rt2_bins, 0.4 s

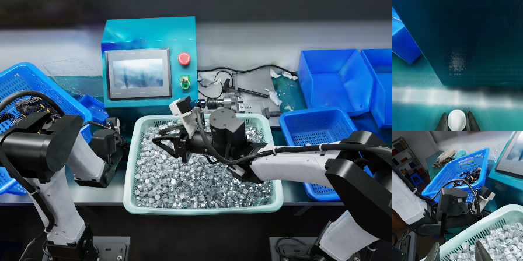R 260 104 236, 26 95 -16, 85 -31 -42, 34. L 375 287 13, 78 5 -62, 5 -100 -1, 18. Camera -73 -1 779, 54 2 -84, 1 -100 -2

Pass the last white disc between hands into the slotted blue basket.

0 128 128 128 128 128 128 159 127 128 150 128 128 128 216
